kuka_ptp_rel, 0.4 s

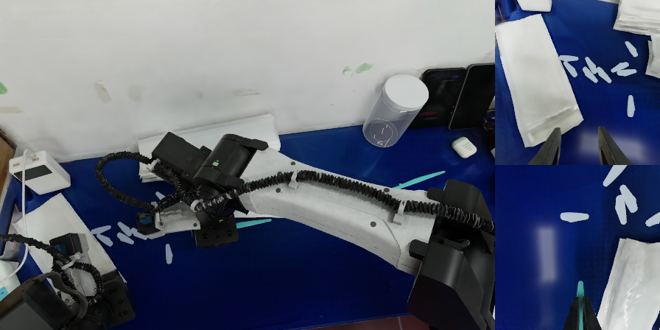R joints 49 131 114 -62 -8 -41, 304 156 80, 2 23 -97, 100 1 2, 4. L joints 31 58 27 -21 15 17, 251 330 95, 65 8 -76, 15 -99 2, 36. Camera 109 122 670, 46 -10 -88, -21 -98 0

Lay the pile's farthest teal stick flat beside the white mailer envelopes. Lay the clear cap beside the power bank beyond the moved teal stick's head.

R: PTP_REL {A1 0.87, A2 2.32, A3 3.19, A4 -0.58, A5 0.35, A6 1.08}
R: GRIP(0.0)
L: PTP_REL {A1 2.36, A2 3.03, A3 2.90, A4 -2.08, A5 -0.08, A6 1.52}
L: GRIP(35.9)
